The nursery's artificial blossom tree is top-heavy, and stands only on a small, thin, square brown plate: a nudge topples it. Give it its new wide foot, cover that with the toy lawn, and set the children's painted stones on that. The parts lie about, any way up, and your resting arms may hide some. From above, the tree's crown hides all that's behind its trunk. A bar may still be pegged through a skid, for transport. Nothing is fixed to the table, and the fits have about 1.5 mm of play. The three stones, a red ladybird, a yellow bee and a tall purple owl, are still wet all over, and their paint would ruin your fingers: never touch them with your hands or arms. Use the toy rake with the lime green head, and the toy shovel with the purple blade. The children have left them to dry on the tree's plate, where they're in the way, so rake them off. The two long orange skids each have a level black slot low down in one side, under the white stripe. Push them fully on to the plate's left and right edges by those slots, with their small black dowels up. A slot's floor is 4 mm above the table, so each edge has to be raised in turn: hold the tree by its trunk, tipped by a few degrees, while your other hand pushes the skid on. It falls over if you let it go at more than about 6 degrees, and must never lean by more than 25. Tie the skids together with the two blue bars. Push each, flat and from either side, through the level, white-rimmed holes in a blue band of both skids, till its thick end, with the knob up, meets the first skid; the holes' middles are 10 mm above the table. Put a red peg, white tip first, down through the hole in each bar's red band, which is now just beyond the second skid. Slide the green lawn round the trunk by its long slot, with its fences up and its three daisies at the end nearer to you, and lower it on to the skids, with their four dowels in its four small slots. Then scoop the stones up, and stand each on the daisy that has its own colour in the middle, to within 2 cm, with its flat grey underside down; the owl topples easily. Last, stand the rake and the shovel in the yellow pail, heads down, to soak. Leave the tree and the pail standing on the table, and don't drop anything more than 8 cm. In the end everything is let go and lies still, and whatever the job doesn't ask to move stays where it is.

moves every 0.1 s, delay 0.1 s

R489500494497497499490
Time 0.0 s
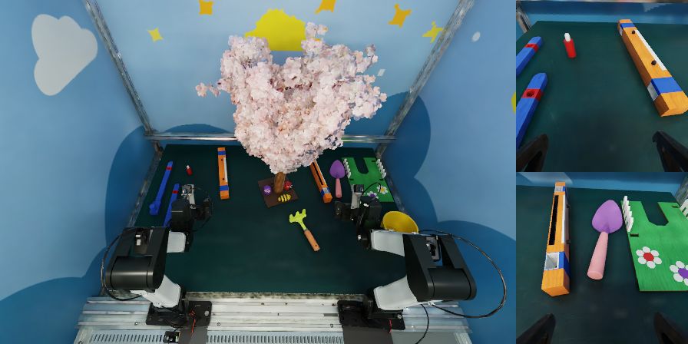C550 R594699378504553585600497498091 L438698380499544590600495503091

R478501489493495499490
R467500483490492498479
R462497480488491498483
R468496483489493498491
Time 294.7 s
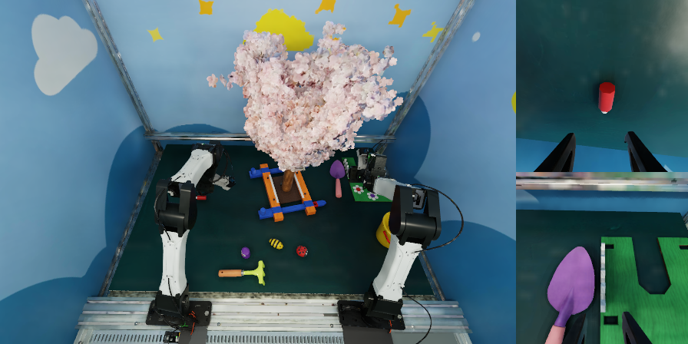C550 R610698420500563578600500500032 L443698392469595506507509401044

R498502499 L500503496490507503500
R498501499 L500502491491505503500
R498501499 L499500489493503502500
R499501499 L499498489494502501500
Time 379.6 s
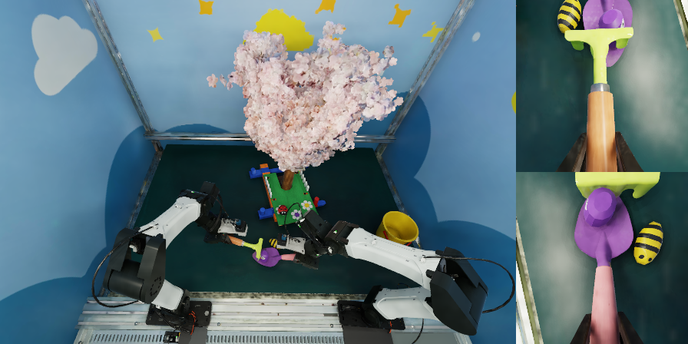C550 R534700322461592506521503598022 L478695336551585489481498402022

hold
hold
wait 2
R501501499500500501490 L491496502
R502502499500500502490 L483493503
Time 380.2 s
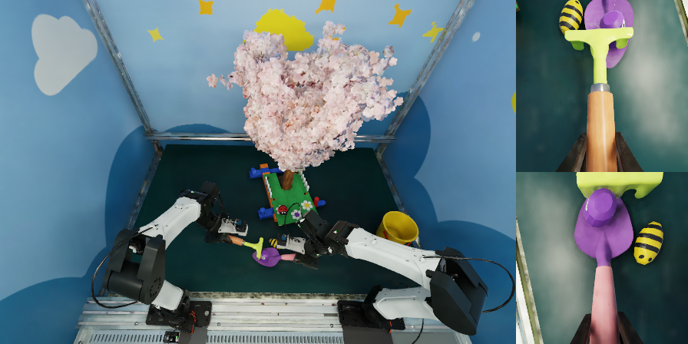C550 R534700322461592506521503598022 L478695336551585489481499402022

R503503499500500503490 L473483504
R503504499501500504490 L466474506
R503503498500500504490 L475477503
R503500499501500504490 L475476498499503501490
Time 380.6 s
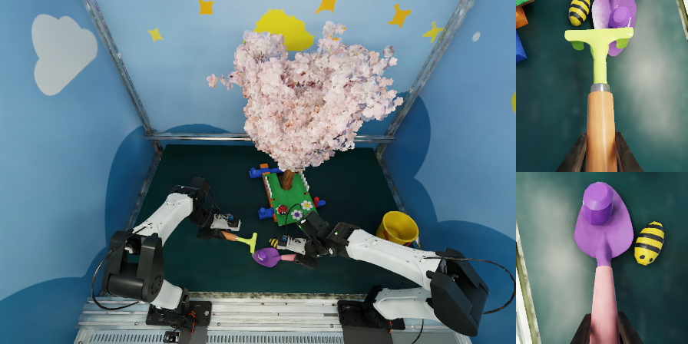C550 R534701321460591506521503598022 L471691339552585492483501401022

R503499499501499505490 L472476495497503501490
R503498499501499505490 L473476496498503501490
R503491499501499507490 L481476501498499500490
R502483500502499509490 L493477502496497498490
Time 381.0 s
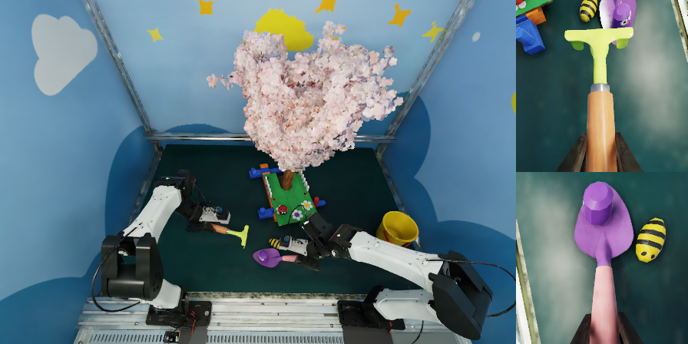C550 R535701321458591506522504598022 L464683341552585494484503401022

R501474500503498510490 L512485506496493497490
R496467501503497510490 L527493508496490495490
R493463501503496510490 L538502509495488494490
R490467503503497509490 L531503509497489495490
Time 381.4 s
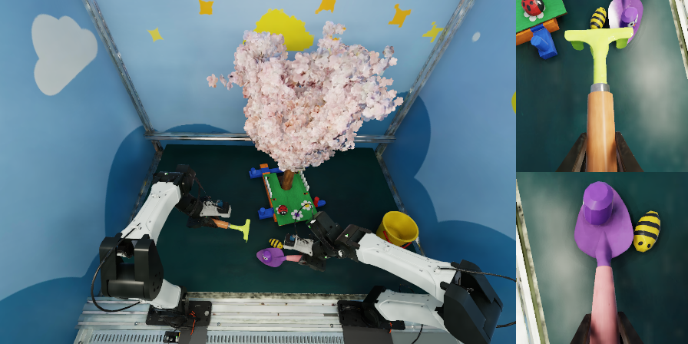C550 R538698320457590506523505597022 L468679343555584496489503401022

R493465502504497510490 L531502513498487495490
R497466499504497509490 L534501516500485495490
R500463498504497509490 L541502518500485494490
R497467500504496509490 L532501517501487495490
